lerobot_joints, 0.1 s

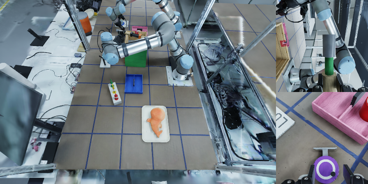R joints 93 -49 72 -90 -108 -214, 626 -291 65, -38 -33 -86, -65 76 -1, 48. L joints -72 -127 -62 -170 38 89, 561 191 356, -34 -94 -2, 0 -2 100, 24. Camera 455 1131 1014, -2 -48 -87, -100 -1 3
{"right_j1.pos": 92.9, "right_j2.pos": -48.7, "right_j3.pos": 71.7, "right_j4.pos": -90.2, "right_j5.pos": -107.9, "right_j6.pos": -213.6, "right_grip.pos": 56, "left_j1.pos": -72.5, "left_j2.pos": -126.7, "left_j3.pos": -62.0, "left_j4.pos": -169.8, "left_j5.pos": 38.0, "left_j6.pos": 89.4, "left_grip.pos": 28}

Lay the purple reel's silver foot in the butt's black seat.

{"right_j1.pos": 92.4, "right_j2.pos": -48.1, "right_j3.pos": 71.5, "right_j4.pos": -89.4, "right_j5.pos": -108.4, "right_j6.pos": -213.4, "right_grip.pos": 56, "left_j1.pos": -72.5, "left_j2.pos": -126.7, "left_j3.pos": -62.0, "left_j4.pos": -169.8, "left_j5.pos": 38.0, "left_j6.pos": 89.4, "left_grip.pos": 0}
